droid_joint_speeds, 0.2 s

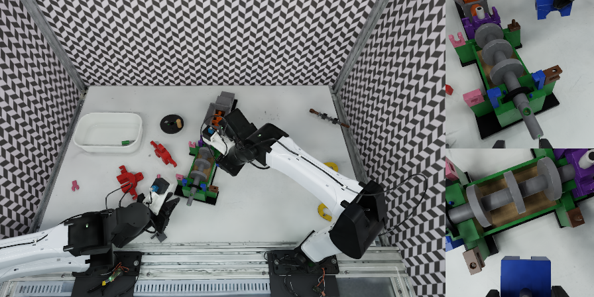R joints 41 86 76 -54 -3 -13, 263 -60 177, 28 33 -90, 81 -58 4, 33. L joints -74 37 26 -24 -30 -18, 149 95 163, 67 -56 -49, -64 -77 0, 22. Camera -119 -39 880, 52 -1 -85, -1 -100 1

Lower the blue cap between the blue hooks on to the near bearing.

[0.33, 0.24, 0.20, 0.00, -0.06, -0.14, 1.00, 0.00, 0.00, 0.00, 0.01, 0.00, 0.00, 0.79]
